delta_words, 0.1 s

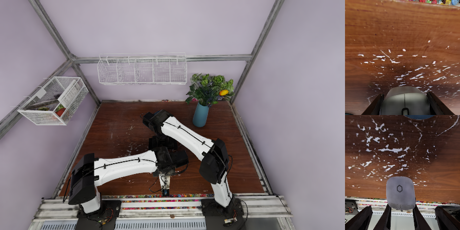R -49 643 283, -2 99 -10, 100 3 8, 87. L -48 706 205, -7 98 19, -99 -5 -11, 59. Camera 798, 0 78 63, 100 0 0

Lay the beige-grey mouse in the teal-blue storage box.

R left 7 up 1 near 6 cw 1 open 1 L left 2 up 17 away 7 tipaway 2 cw 2 tipright 2 close 23
